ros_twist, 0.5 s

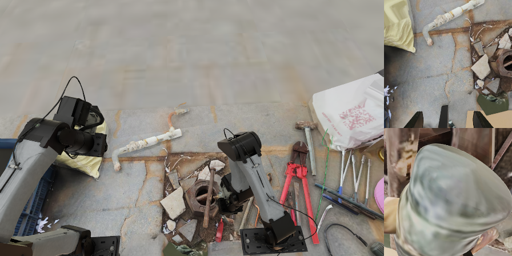R 160 -184 91, -7 31 -95, 9 -94 -32, 24. L 268 246 544, 37 -4 -93, -13 -99 -1, 50. Camera -112 -46 1201, 55 -2 -83, -5 -100 -1

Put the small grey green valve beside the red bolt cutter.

right_twist: {linear: {x: 0.094, y: -0.140, z: 0.030}, angular: {x: -0.29, y: -0.06, z: 0.37}}
right_gripper: {position: 0.000}
left_twist: {linear: {x: -0.010, y: -0.224, z: -0.163}, angular: {x: -0.03, y: 0.12, z: -0.09}}
left_gripper: {position: 0.050}
